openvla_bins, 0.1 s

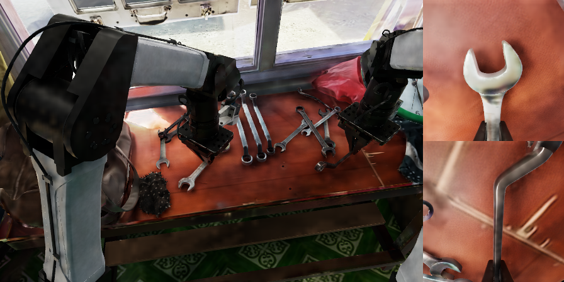R 323 17 669, 3 66 75, 62 57 -53, 6. L -9 40 676, 4 66 75, 80 43 -42, 13. Camera 553, -5 -66 -75

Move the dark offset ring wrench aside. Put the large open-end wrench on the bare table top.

128 128 128 128 128 128 0 128 128 128 128 128 128 0
